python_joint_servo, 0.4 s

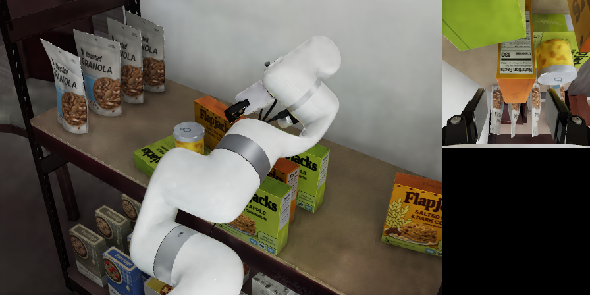R joints 5 27 -131 43 89 112, 599 232 179, 15 70 -70, -98 21 0, 63. Camera -213 -326 744, 66 50 -56, 60 -80 0
arm.servo_j([0.083, 0.465, -2.286, 0.748, 1.547, 1.959])
arm.gripper.move(0.063)

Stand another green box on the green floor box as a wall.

arm.servo_j([0.063, 0.454, -2.310, 0.753, 1.583, 1.970])
arm.gripper.move(0.064)
